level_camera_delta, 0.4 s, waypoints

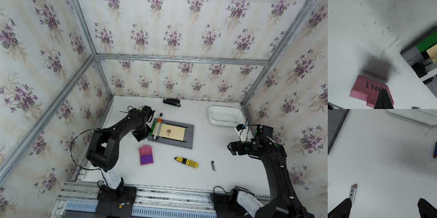R 414 724 352, -9 86 49, 98 0 19, 88. L -117 792 432, 0 100 1, 78 -1 63, 0. Camera 889, 1 76 65, 100 -1 0

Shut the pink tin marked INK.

R501499499500501501501 L505525485500499500500
